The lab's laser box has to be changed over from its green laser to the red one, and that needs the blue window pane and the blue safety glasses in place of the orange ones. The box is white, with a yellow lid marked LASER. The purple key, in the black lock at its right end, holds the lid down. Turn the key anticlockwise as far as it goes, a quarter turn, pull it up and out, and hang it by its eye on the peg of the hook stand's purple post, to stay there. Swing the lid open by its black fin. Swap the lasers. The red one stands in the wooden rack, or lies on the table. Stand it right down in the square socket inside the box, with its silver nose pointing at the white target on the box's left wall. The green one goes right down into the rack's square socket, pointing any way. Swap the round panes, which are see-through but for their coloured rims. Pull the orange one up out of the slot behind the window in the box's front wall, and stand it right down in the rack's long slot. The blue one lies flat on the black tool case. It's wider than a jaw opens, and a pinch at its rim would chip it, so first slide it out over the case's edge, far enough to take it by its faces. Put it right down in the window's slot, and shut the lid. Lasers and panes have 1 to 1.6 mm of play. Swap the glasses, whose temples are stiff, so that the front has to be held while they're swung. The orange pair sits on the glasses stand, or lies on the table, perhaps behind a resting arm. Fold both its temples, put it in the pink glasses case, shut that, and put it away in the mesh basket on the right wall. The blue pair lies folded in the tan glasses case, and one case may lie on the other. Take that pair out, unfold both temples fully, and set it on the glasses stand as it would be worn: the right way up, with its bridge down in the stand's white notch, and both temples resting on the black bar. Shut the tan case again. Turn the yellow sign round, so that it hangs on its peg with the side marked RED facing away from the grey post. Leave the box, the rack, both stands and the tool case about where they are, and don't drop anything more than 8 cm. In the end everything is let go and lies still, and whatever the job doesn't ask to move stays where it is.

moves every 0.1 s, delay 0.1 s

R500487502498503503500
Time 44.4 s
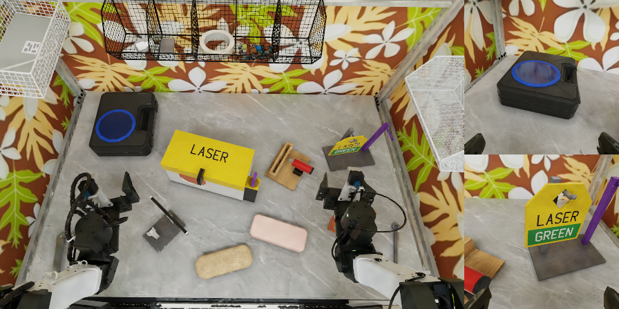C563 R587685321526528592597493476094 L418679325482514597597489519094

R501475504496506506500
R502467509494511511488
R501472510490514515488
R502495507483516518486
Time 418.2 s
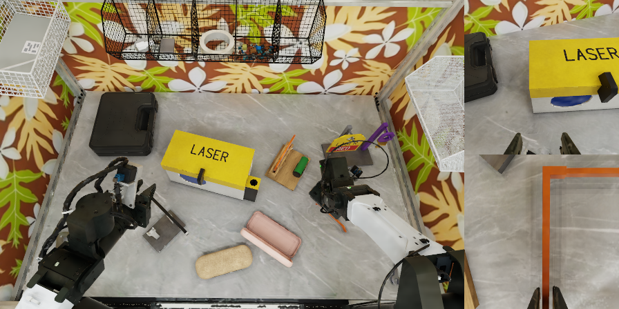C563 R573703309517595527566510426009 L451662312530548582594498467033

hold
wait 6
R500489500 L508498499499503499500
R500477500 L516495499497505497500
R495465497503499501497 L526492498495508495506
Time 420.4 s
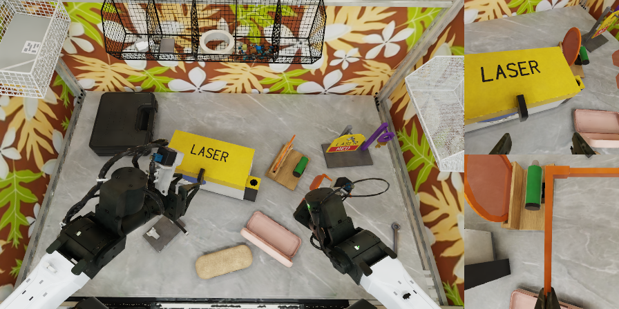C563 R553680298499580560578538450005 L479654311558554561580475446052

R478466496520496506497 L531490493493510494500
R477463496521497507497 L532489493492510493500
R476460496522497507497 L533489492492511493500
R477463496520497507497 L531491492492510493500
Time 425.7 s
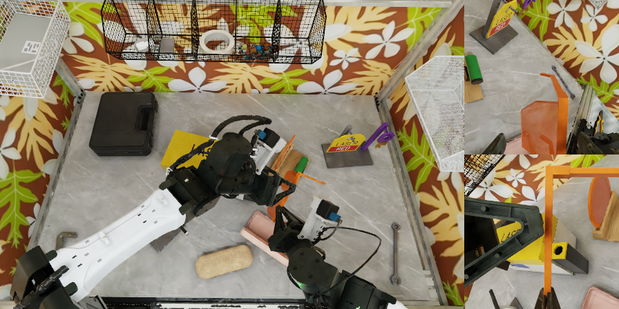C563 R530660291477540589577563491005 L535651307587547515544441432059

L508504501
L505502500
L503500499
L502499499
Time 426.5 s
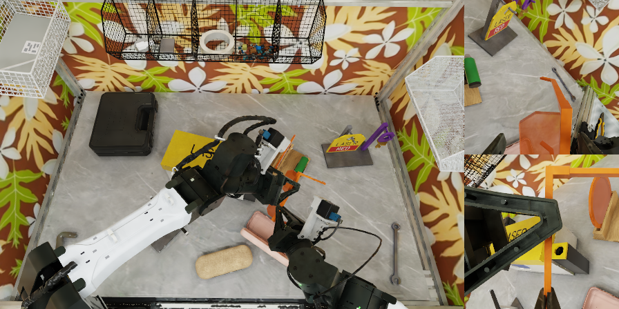C563 R530660291477540589577564491005 L537651308587546516543441432059

L501501498
L501501498
L501501498
L501502498
L501501498
L500501499
L500501499
hold
L500501499499500500494
L500502499499500500494
L500501499500501500488
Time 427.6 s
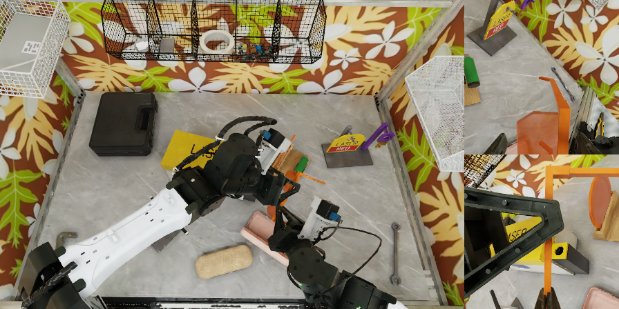C563 R530660291477540589577564491005 L537651308587546516543441432054

L500501499500501500488
L500502499500501500488
L500501499500501500488
L500502499500501500488
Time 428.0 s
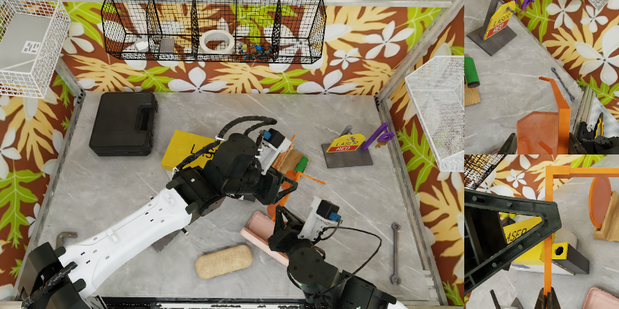C563 R530660291477540589577564491005 L537651308587546515543441432039

L499502500500500500488
L499502500500500500494
L499502500500500500494
L499502500500500500494
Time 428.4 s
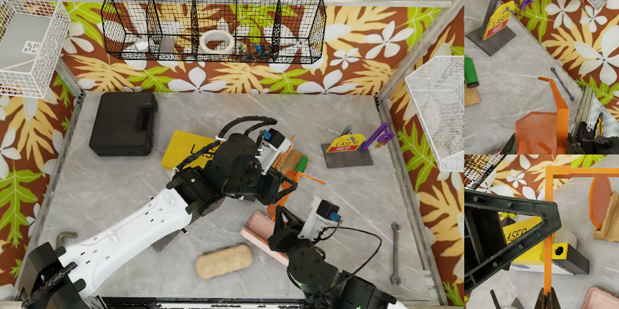C563 R530660291477540589577564491005 L537651308587546515543441432038

L499502500500500500504
L499502500
L500502500
L499502500
L499502500
L499502500
L499502500
L500502500
L499502500
L499502500
L499502500
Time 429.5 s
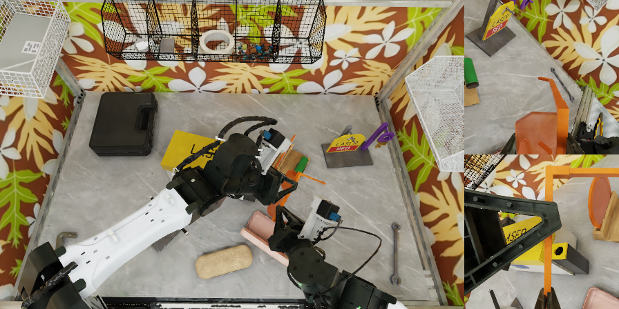C563 R530660291477540589577564491005 L537651308588546515543441432038

L499502500
R500500500500499500516 L499502500
R500500500500499500516 L499502500
R500500500500499500512
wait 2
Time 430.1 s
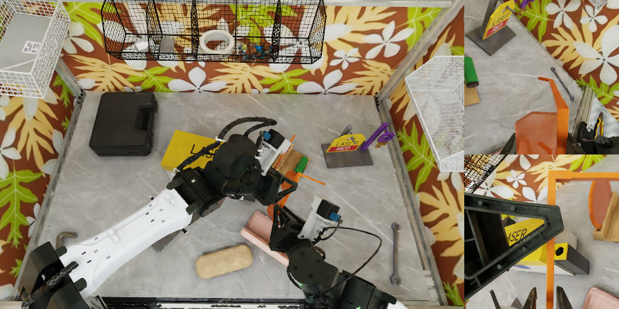C563 R530660291477540589576564491019 L537652307588546515543441432038

hold
R506497490499499499500
R512493480498498499500
R516507474492494499493
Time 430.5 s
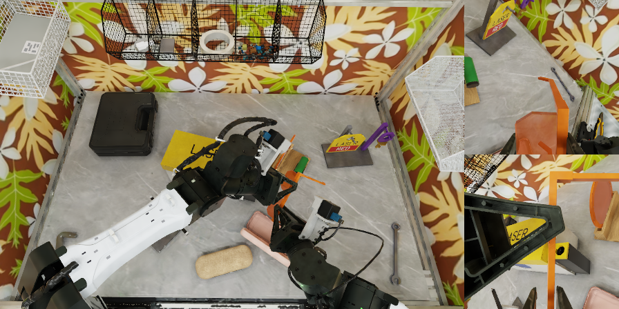C563 R531659290475539588576564493019 L537652307588546515543441432038

R517525473486492498493
R513533481485493496495
R510546480482491494495
R510557478480488493495
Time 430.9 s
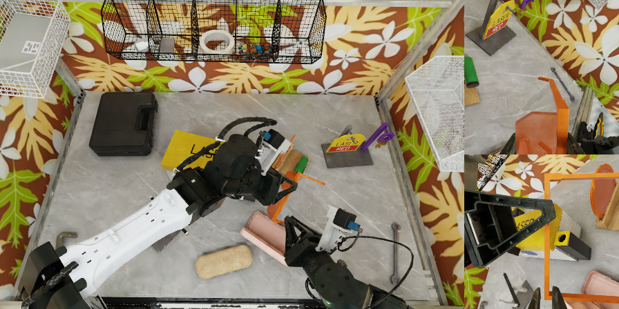C563 R535657283466542584573568495011 L537652307588546515543441432038

R508550480483490494500
R503548486484490495495
R497546491485490496495
R493547502488492496500
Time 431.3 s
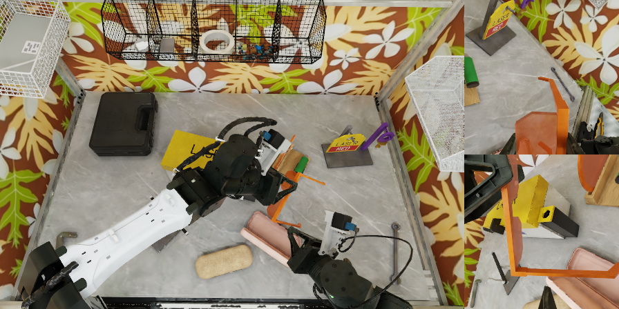C563 R537667279461554575575566492000 L537652307588546515543441432038

R486541509492493497500
R490521514496494499500
R498504516499496500500
R506491517501497501500
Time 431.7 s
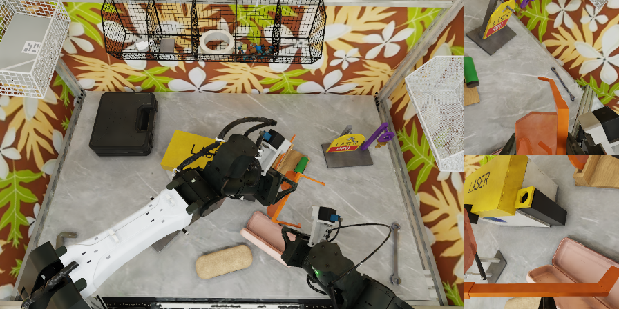C563 R537677282461563567578561488000 L537652307587546515543441432038

R506485516501496501500
R505479518502497501500 L501499498
R502478518502497500500 L500499497
R498479516501497500500 L500499498
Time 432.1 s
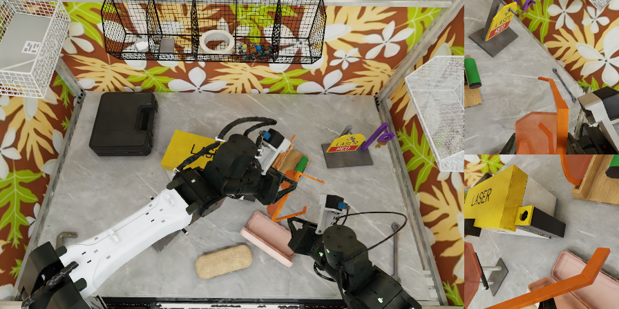C563 R540672289460562568577562489000 L537652308587546517544441432038

R495479515 L500499498
R492478513 L500499497
R490477512 L501499497
R489481508 L501499497
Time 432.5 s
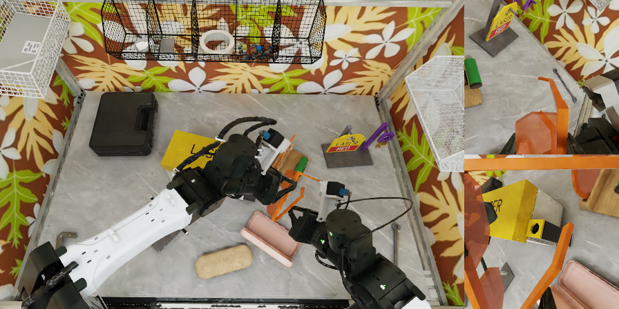C563 R539667293459562567578562490000 L537652308587546517544442432038

R489484505 L501499497
R488488502 L501499497
R488490501 L501499497
R488490502 L501499497
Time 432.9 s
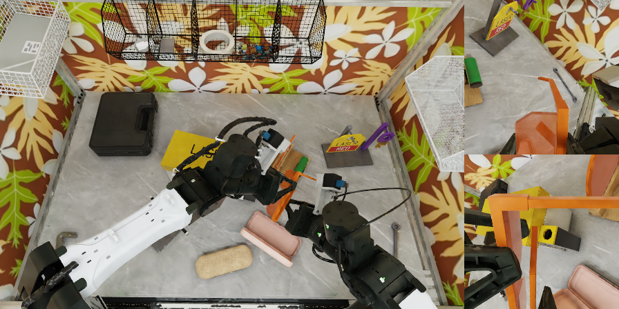C563 R536662295459562567579561491000 L537652308587546517544441432038

R488489502 L501498498
R489489503 L502497498
R490488502501500504500 L502497498
R490488502502499505500 L503496498
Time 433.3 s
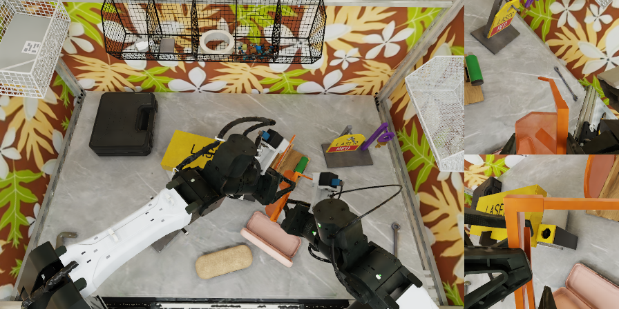C563 R535662294463565566581558488000 L536653308587547516545441433038

R490488503502499505500 L503496497
R498493502503499505500 L503496498
R506498502503499505500 L503496498
R515495494503499506500 L503496498
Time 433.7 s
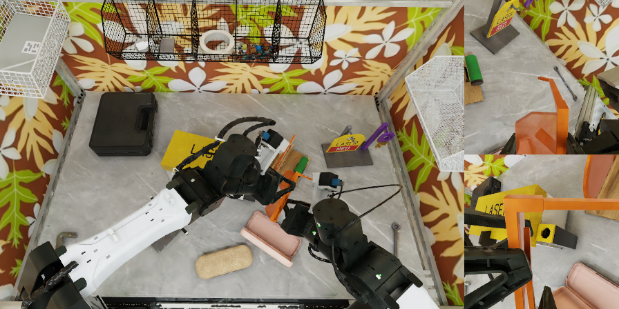C563 R536661294462565566580559489000 L537653308587547516544441432038

R521494485502498504500 L503496498
R526493492 L502496499
R529495502496497498500 L502496499
R524499508495497497500 L502496500
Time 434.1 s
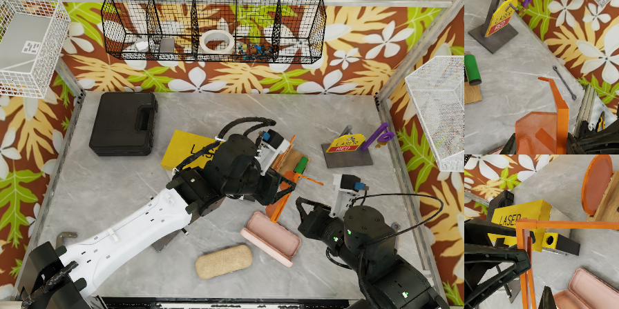C563 R544655294460557571576564491000 L537653308587547515544441432038

R517497512495494498500 L502496500
R512496513496493499500 L502497500
R512495515496493500500 L502497500
R507496510497494500500 L502497500
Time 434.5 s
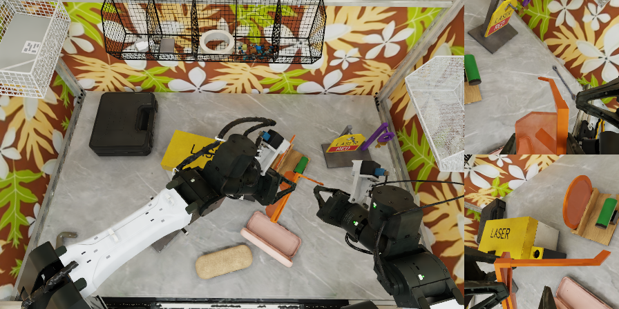C563 R553652300462560571577562488000 L537653308587547515544441432038

R504499507497494500500 L502497500
R503499504498495500500 L502497500
R503498506498496500500 L501496500
R504500506498497500500 L501497501
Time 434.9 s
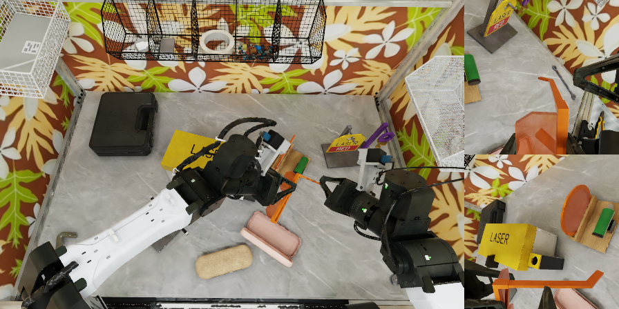C563 R556650304461561569578562490000 L537653307587547515544441432038

R503501504497497500500 L501497501
R502502502497497501500 L501497501
R502502502497497501500 L501497501
R502502502497498501500 L501497501
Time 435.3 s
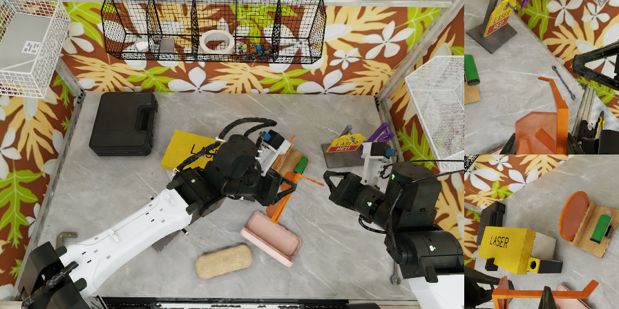C563 R558649306460561569578562491000 L537653307587547515543441432038

R502502504497498501500 L500497501
R501503502498498501500 L500498501
R500504500498498501500 L500498501
R499504498498498500500 L500498501
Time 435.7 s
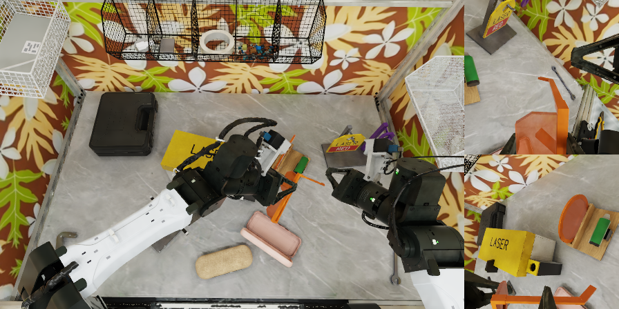C563 R559648308460561569578562491000 L537652307587546515543441432038

R498504498497498500500
R498504498497499501500
R498504499497499501500 L500498501
R498505499497499501500 L500498501
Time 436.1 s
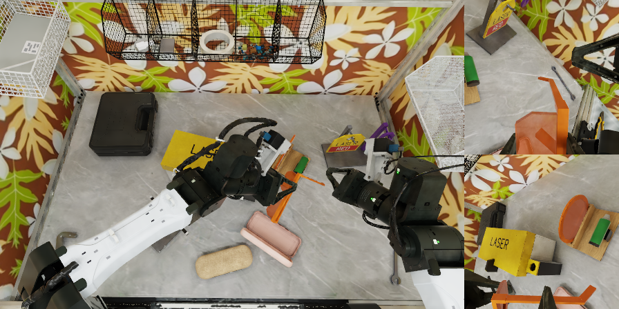C563 R559648308460561568578562492000 L537652307587546515543441432038

R499505499497499501500
R498505498497499501500
R498505498497499501500
R498505498
R499505498
R499505498
R498504499
R495509505
R491514512
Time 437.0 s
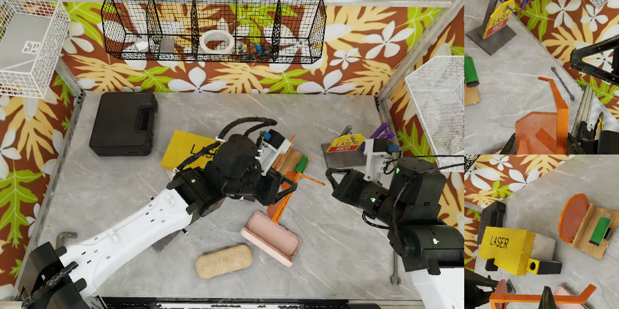C563 R559649308459561568578562491000 L537652307587546515543441432038

R488517517
R487519520
R489520508
R492521496
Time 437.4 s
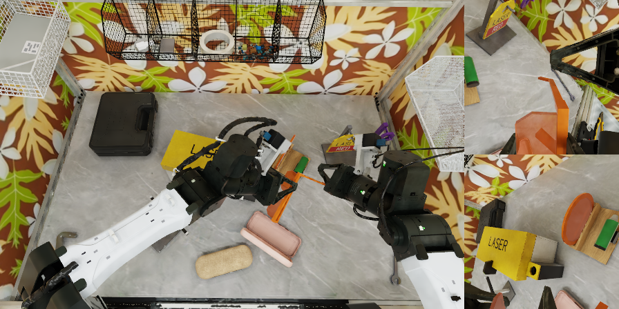C563 R555653313458562566578562492000 L537652307587546515543441432038

R492520487
R492516483
R489515482
R485519480
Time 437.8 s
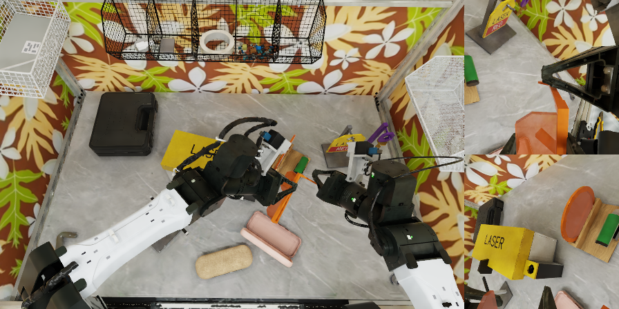C563 R553656309459561568579561492000 L537652307587547515543441432038

R481519480496501501500
R480517480496501501500 L500498501
R479513483496501501500 L500498502
R479511485496502501500 L500498501
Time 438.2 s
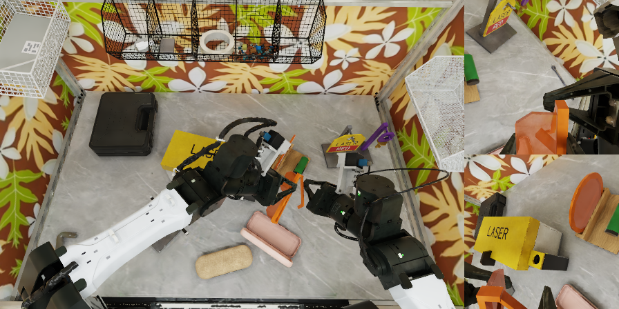C563 R547658304459560569579561494000 L537652307587547515543440432038

R483507490496502501500 L501498501
R486505493496502501500
R490502496496503501500
R489499496497503501500
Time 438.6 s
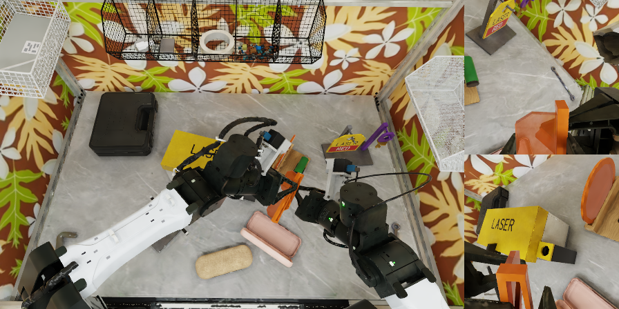C563 R541658301459561567579561493000 L537652307587546515543441432038

R488496498498502502500
R487493498
R488493499
R488492499500499503500
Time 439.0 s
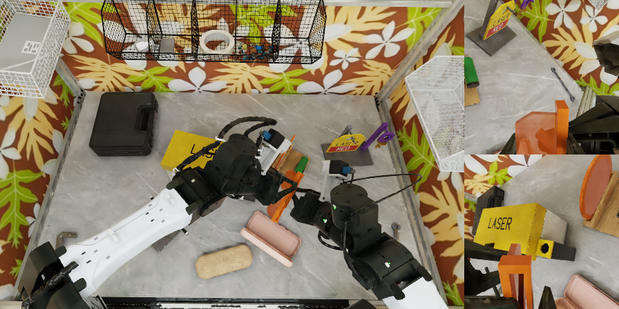C563 R540658300462564567580559489000 L537652308588546515543441432038

R489492500501498504500
R489492500501498504500
R496496499501497505500
R503501499501497505500
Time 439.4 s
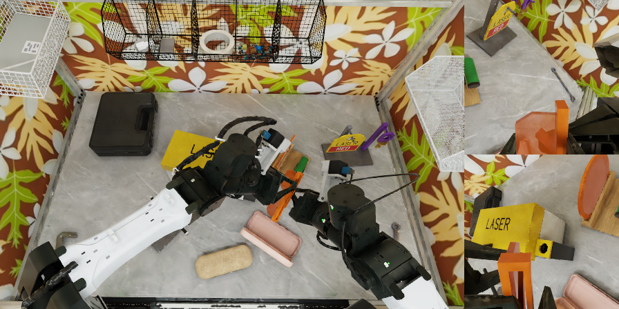C563 R540658300463564567580558488000 L537652308588546516543441432038

R510500494501497505500
R516500488501497503500 L500502499
R516499477502499501500 L499502499
R513501468503501500500 L499502500
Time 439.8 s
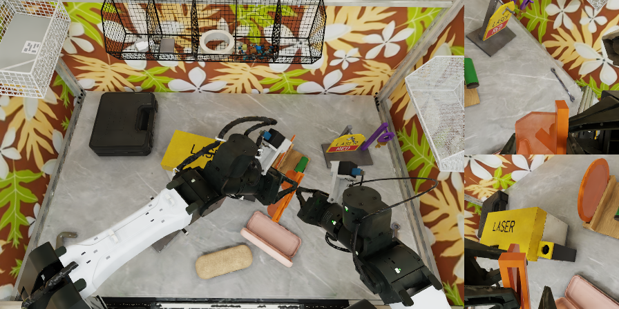C563 R543656299460560569577563490000 L537651308588546515543441432038

R504509462505505499500 L499502500
R497515464507509498500 L499502500
R499519476505512498500 L499502500
R506516488505516498500 L499502500
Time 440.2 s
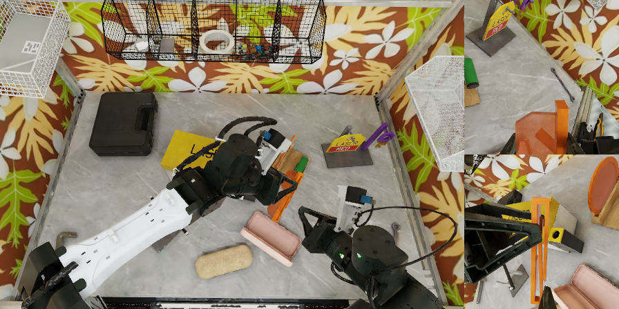C563 R540654284456551574576565502000 L537651308588546515543441432038

R510512495506519498500 L499502500
R508508494507517499500 L499502500
R508506495507516500500 L499502500
R511505499506516501500
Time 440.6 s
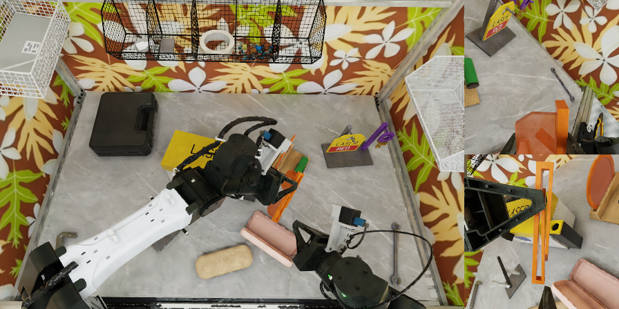C563 R538657281462548579577563499000 L537651308588546515543441432038

R512505502505514501500
R511505501504513501500 L499502500
R509506499504511500500
R505507496505509500500
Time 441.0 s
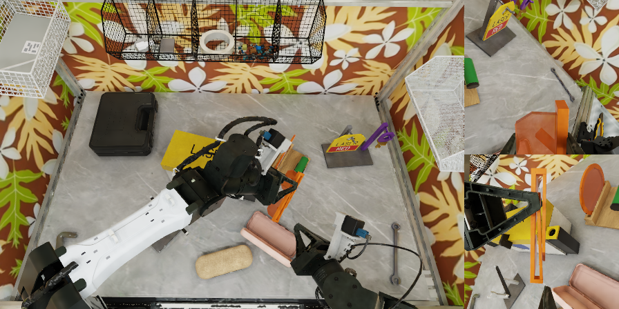C563 R539657279468544584576564495000 L537651308588546515543441432038

R506509497504509499500
R507509500503509499500
R508507502502508499500
R508509503501507498500 L500502499
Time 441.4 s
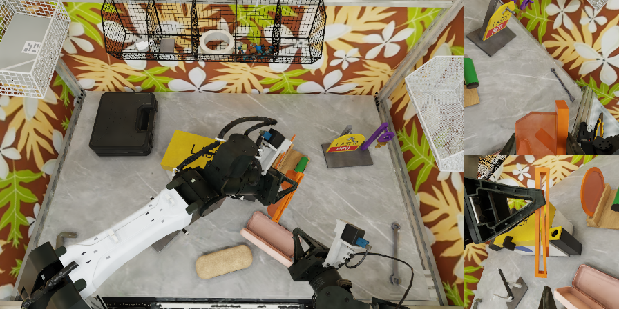C563 R538657278470540587575566495000 L537651308588546515543441432038

R506509502501505497500 L500502499
R505510502500504497500
R504511501500503497500
R504511501500503497500
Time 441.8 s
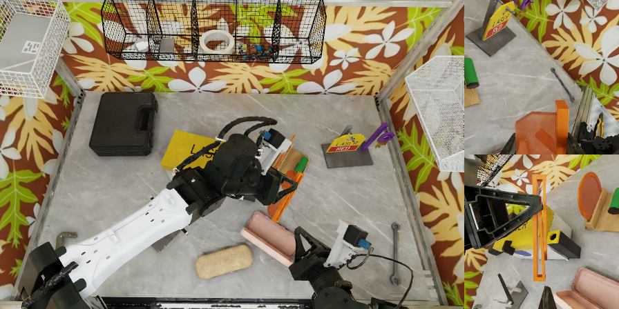C563 R538656278472539588575566494000 L537651308588546515543441432038

R504511501500503497500
R504510501500503497500
R504510501500503497500
R504510501500503497500
R503510501499503497500
R503510501499503497500
R503510501499502497500
R504510501500502497500
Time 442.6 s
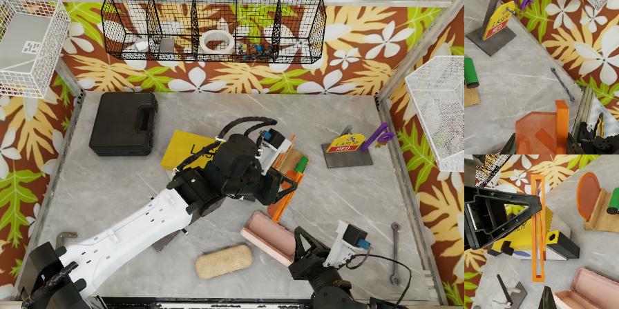C563 R538657278473539588575566493000 L537652308588546515543441432038

R504509501500502498500
R504509501500502498500
R504509501500502498500
R504509501500502498500
R504509501500502497500
R504507501500502498500
R503503501
